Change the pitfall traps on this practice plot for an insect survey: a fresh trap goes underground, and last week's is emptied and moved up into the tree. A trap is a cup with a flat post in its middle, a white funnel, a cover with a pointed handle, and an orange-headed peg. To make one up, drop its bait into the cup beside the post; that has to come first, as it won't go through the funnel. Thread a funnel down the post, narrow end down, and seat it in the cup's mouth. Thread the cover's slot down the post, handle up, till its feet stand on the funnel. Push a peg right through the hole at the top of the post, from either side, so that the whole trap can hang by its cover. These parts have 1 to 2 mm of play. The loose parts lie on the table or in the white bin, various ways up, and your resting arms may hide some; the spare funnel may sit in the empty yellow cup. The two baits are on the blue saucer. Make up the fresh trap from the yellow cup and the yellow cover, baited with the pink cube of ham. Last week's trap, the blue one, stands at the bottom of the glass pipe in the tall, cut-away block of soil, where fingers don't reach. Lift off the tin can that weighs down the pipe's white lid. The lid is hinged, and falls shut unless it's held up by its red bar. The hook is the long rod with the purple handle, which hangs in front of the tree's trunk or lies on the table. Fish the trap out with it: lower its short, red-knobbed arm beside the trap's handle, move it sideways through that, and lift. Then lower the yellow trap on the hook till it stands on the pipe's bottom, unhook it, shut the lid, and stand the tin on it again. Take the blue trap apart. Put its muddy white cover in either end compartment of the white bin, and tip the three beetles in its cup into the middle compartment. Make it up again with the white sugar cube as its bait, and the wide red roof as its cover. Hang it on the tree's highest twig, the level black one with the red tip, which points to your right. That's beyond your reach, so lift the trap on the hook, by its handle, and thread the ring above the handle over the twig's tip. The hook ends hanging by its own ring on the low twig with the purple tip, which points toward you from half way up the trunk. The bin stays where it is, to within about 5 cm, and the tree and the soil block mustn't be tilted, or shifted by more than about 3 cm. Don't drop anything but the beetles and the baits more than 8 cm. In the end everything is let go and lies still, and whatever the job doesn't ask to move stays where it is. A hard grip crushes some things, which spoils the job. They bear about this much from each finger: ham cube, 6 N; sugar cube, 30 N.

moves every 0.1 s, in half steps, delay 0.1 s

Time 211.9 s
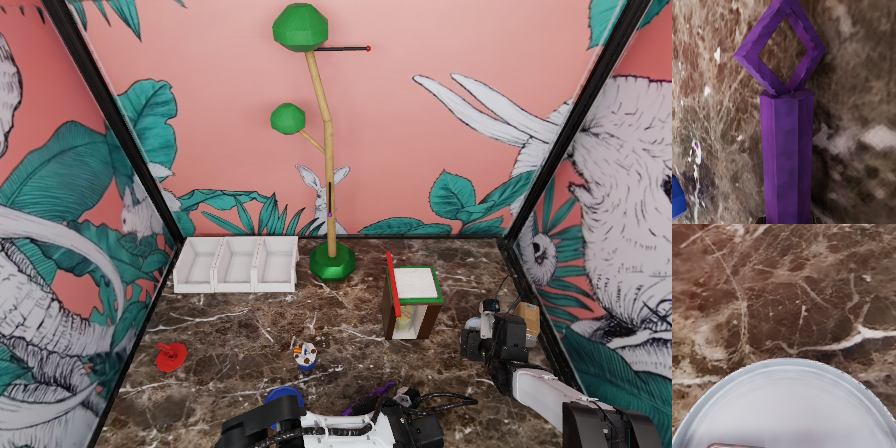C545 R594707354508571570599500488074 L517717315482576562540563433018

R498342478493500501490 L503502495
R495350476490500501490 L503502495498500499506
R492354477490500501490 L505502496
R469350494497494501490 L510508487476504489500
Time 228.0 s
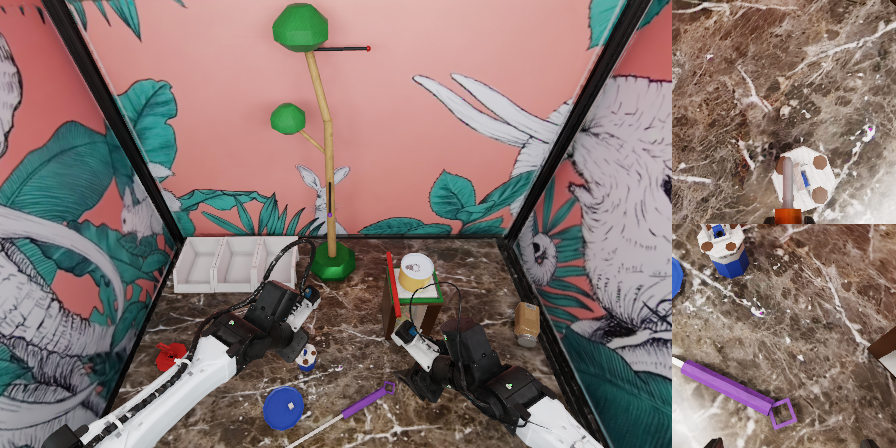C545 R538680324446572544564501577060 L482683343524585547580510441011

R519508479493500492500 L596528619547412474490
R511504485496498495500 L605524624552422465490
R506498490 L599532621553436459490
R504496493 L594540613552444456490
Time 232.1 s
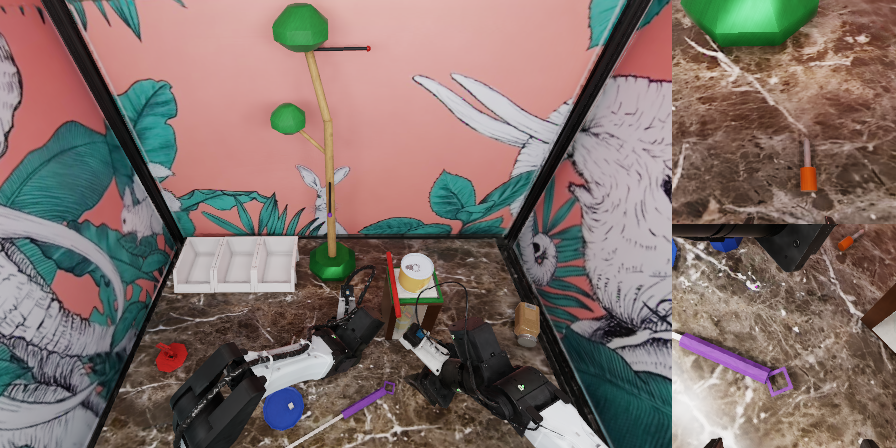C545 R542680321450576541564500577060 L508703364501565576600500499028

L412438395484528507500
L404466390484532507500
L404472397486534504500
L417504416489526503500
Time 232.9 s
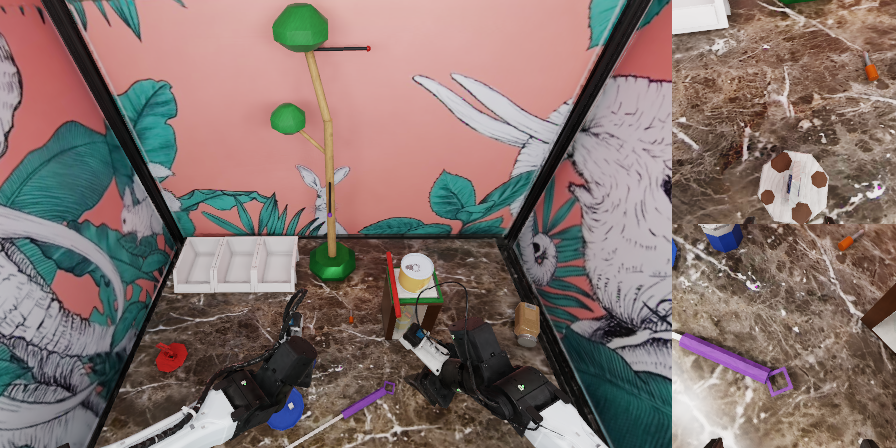C545 R542680321450576541564500577060 L479688336512569572599500483028

L512502500498508499500
L509500500498506499500
L509500500498506499500
L509500500
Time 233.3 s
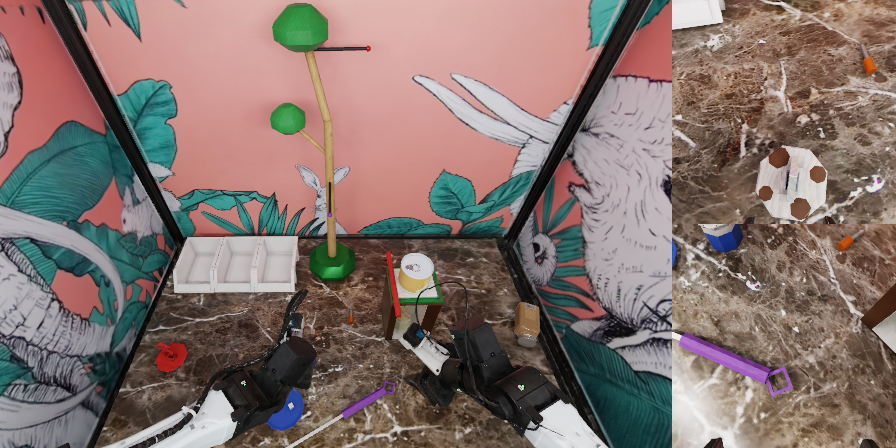C545 R542680321450576541564500577060 L480689336513569571598500481028

L506500501
L505498503
L502498504
L502498504
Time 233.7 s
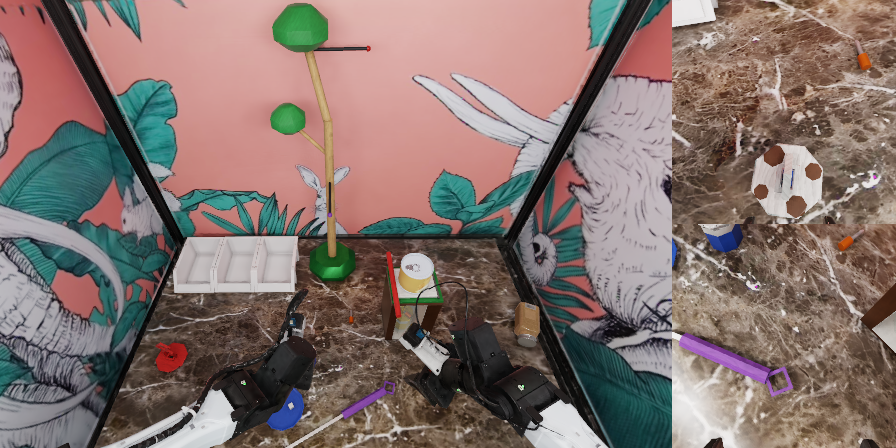C545 R542680321450576541564500577060 L480689335515570570598500479028

L502498504
L503498502
hold
hold
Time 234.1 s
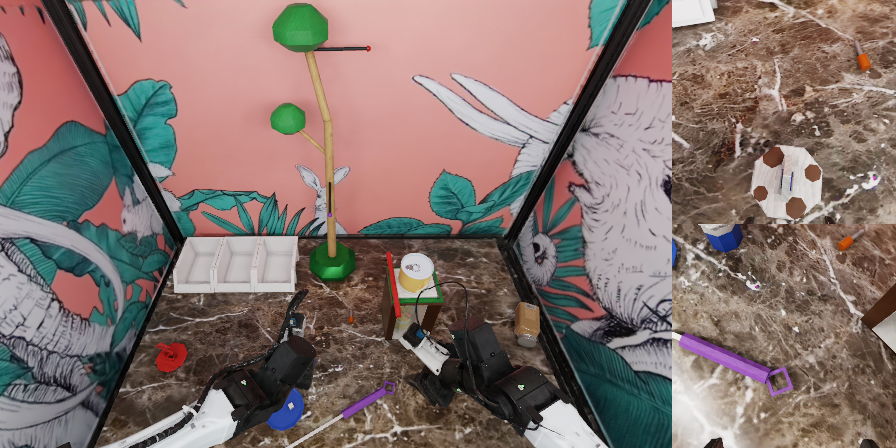C545 R542680321450576541564500577060 L480689335515570570598500479028

L502496501
L502496501
L502496501
L505508512504508498500
L508520523504516498500
L508534527503516499500
L505546519499516502500
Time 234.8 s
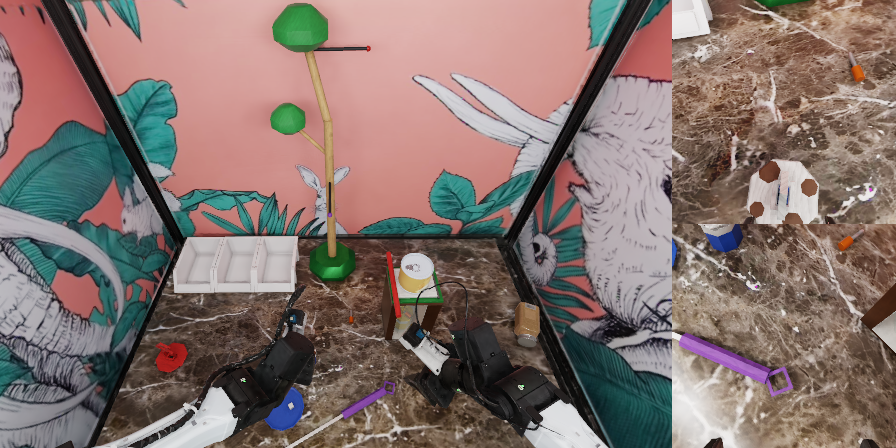C545 R542680321450576541564500577060 L481689338518568571597498477028

L507536508499514502500
L506530506500510500500
L506526506500506500500
L502530505
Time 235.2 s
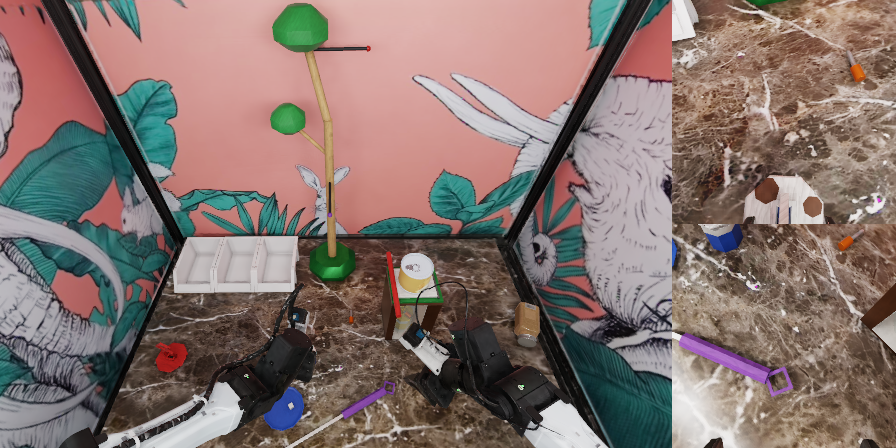C545 R542680321450576541564500577060 L482693341521568571596498473028

L497534501
L496534500
L494534499495502504500
L494534499495502504500
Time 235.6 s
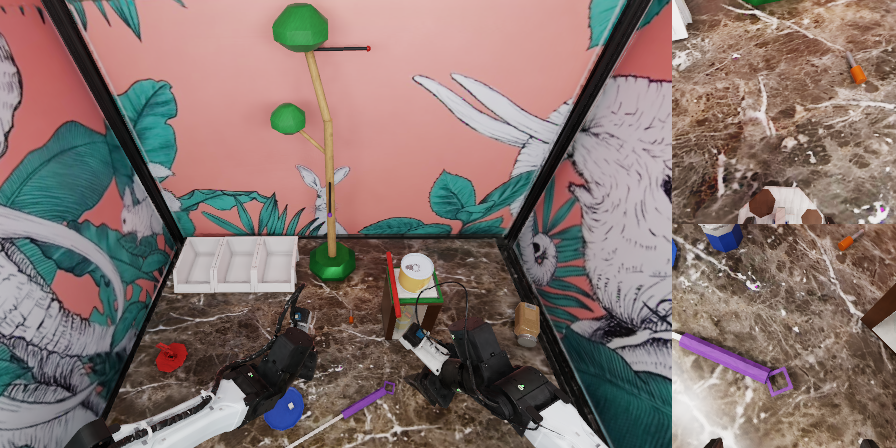C545 R542680321450576541564500577060 L483695343522567571596498472028

L493528496
L494522494
L492518493
L493520492
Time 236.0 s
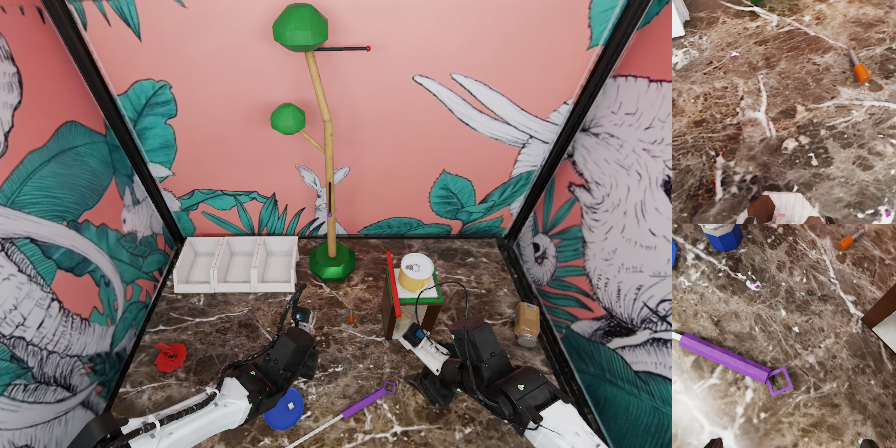C545 R542680321450576541564500577060 L483697344521568570596499472028

L492520491
L492520491
L493518492
L496510495
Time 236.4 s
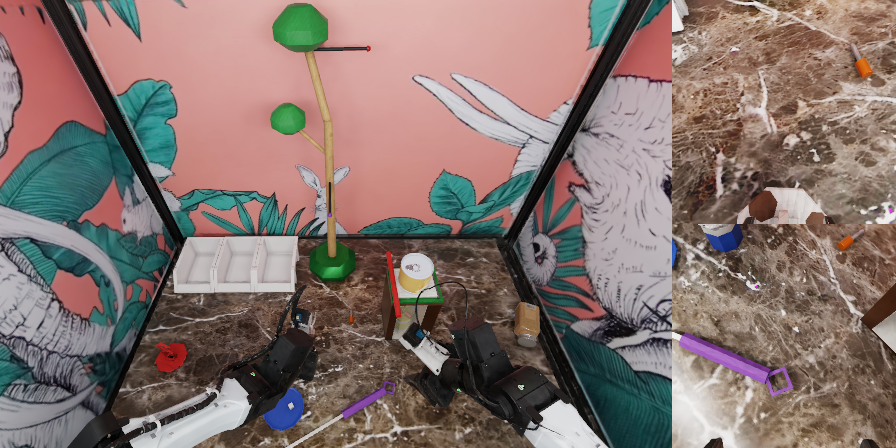C545 R542680321450576541564500577060 L483698343521568570596499472028

L499506497
hold
hold
hold
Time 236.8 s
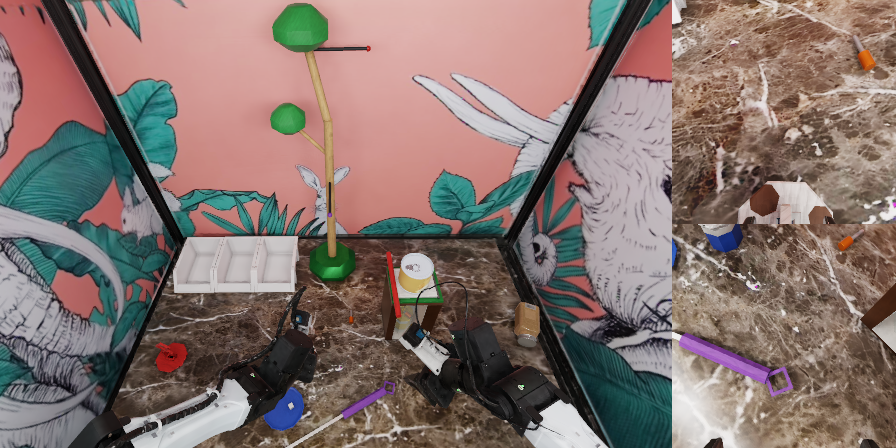C545 R542680321450576541564500577060 L482699343521569569596500471028

hold
L500498500500500500473
L500500500500500500473
L500500500500500500490
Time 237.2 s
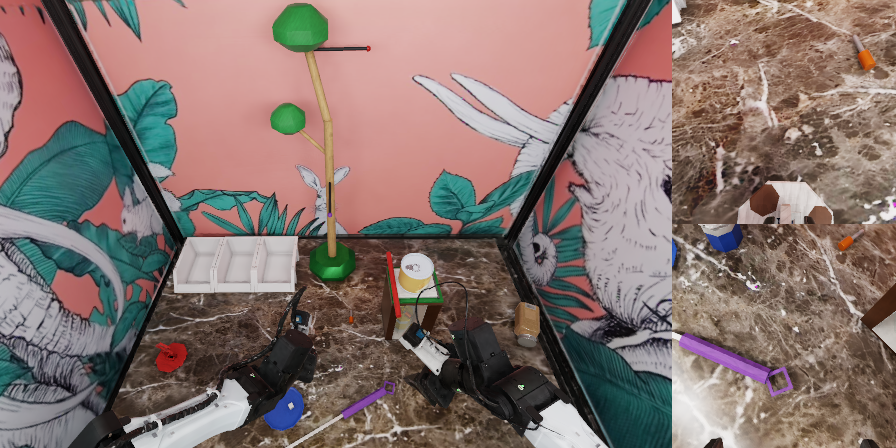C545 R542680321450576541564500577060 L482699343521569569596499471007

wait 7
L497494498499500502497
L494488494496500502497
L494478494
L496468495
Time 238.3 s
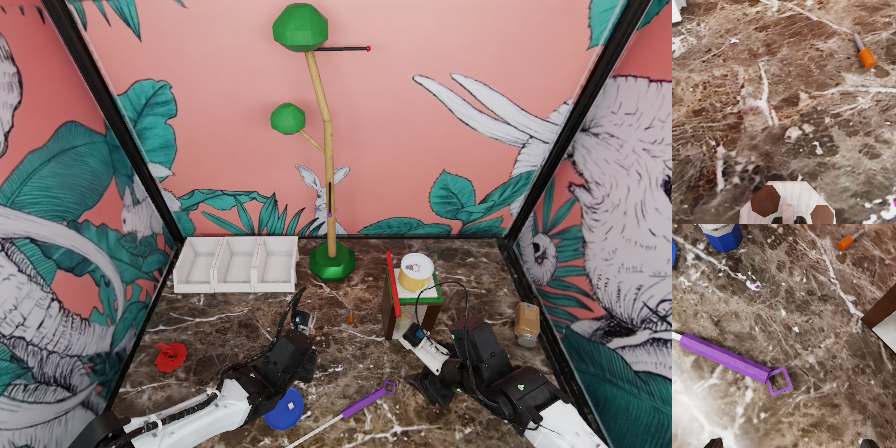C545 R542680321450576541564500577060 L482700343521570569596500471004

R472498512498498495500 L494450499
R445498524497494489500 L494432503
R401498536494486483500 L471426527501502498497
R378498541491480479500 L446428547500504500497
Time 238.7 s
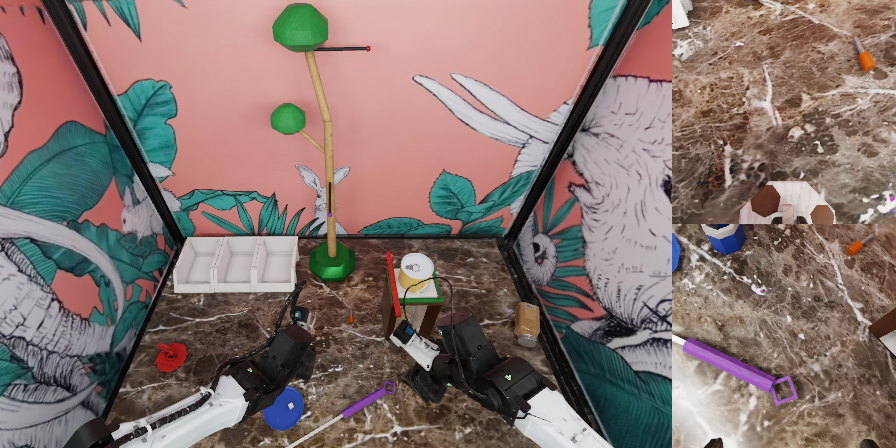C545 R538680322451578539562500578060 L481696342520571567596500471004

R366506546490478478500 L413438572499500502497
R368518542488478477500 L403442581499500502497
R376544536485478473500 L404448588497500501497
R382562530485476471500 L405458594497498501497
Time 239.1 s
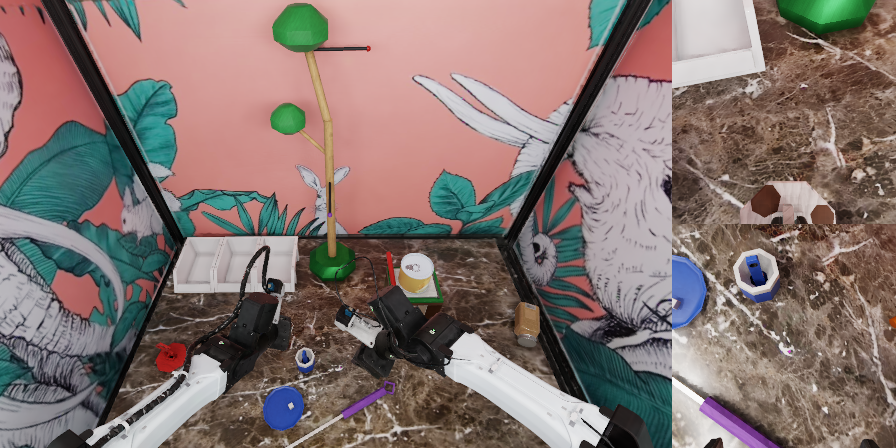C545 R511680332455585527549498587060 L465685357515570570598500479005

R389578525485476471500 L407470595495498502497
R396588521483476470500 L406472592495498502497
R410578520487480474500 L406468592494498499497
R420566519490482481500 L404466593494496499497
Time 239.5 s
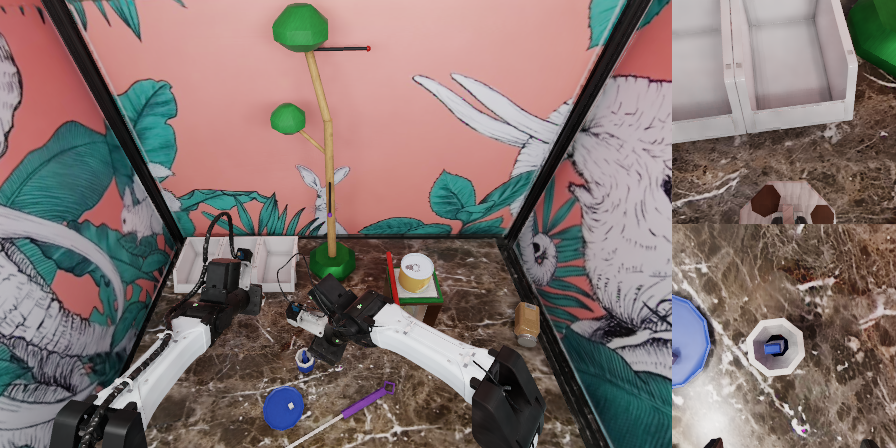C545 R488691340461591516538500593060 L446682374509571569599500487005

R461542503495488485500 L405466591494496499497
R493524492495492488500 L406470589494496499497
R514514483495494488500 L407474587491494500497
R513512485494496490500 L406478585489494499497
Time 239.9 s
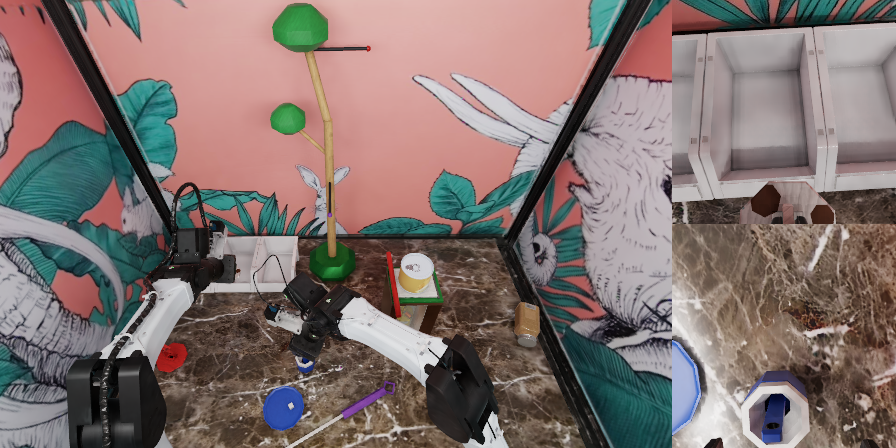C545 R480697343464592513533500594060 L427677392504572569600500494005

R511510488496496491500 L403468594494494499497
R510512487496498491500 L400462600499494497497
R509514489497498494500 L400496579499492497497
R508514491497498494500 L405538550495490497497
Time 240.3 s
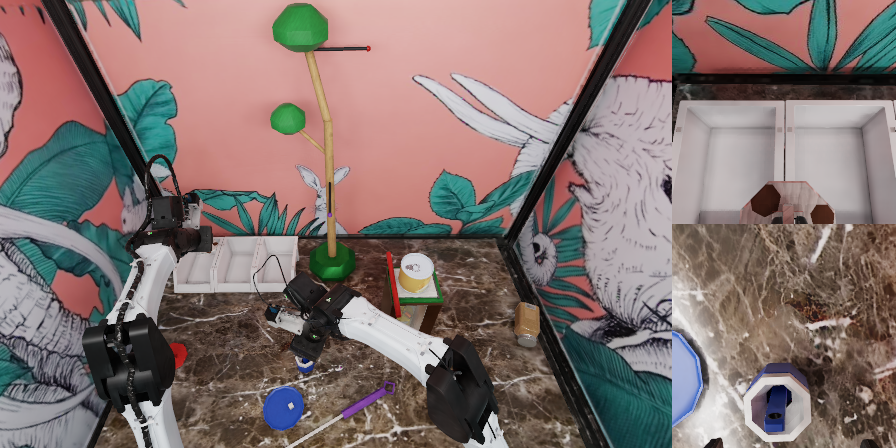C545 R480696342466593512532500595060 L408670412498570571600501501004

R503512495 L430590511494492499497
R503510495 L450612499498496499497
R501506498 L478610506
L492580526511502501497
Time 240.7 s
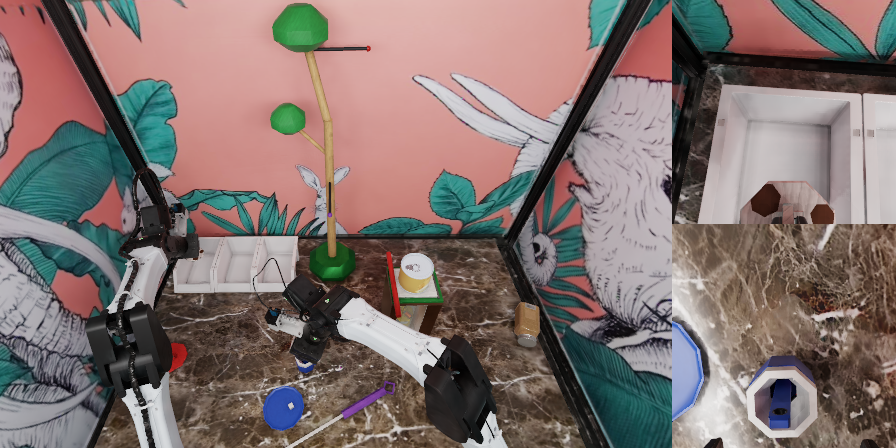C545 R481698341468594510531500595060 L395689412495575566600500508004

L497554549519502504497
L502570549513504501497
L507582529505502498497
L506580513499502497497
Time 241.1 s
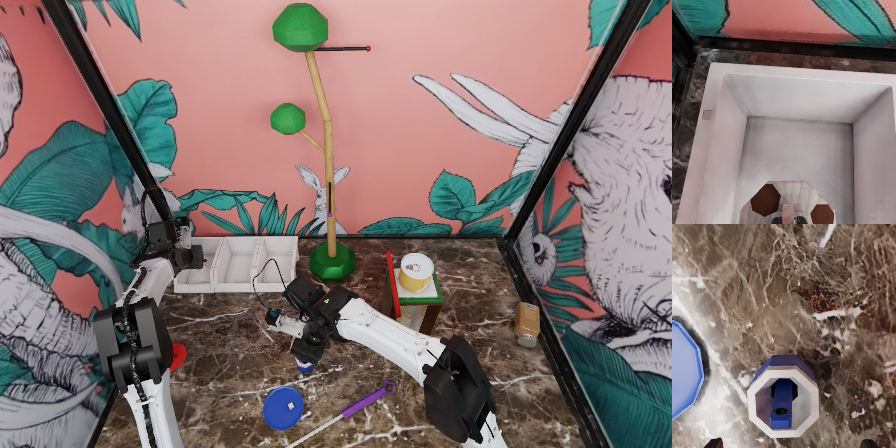C545 R481698341468594510531500595060 L393701416494573568600501508005

L508544507
L506510513
L506494513505502498496
L507494511
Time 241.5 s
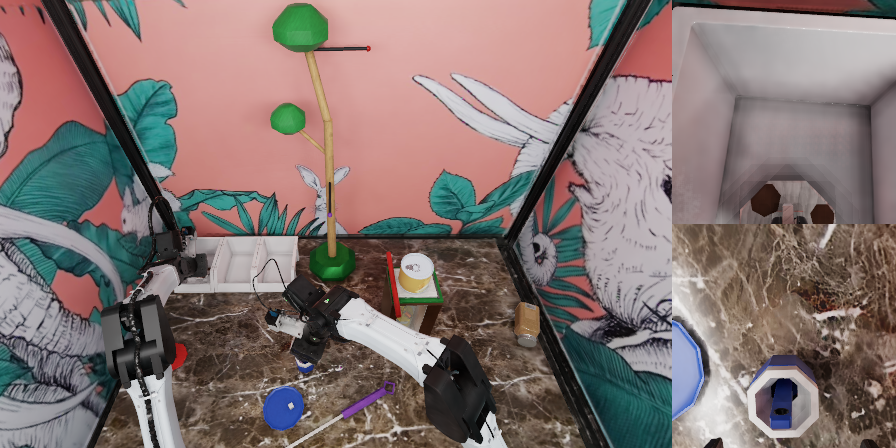C545 R481698341468594510531500595060 L393709416494574567600501508005

L507496508
L508496509
L507496508
L505498507
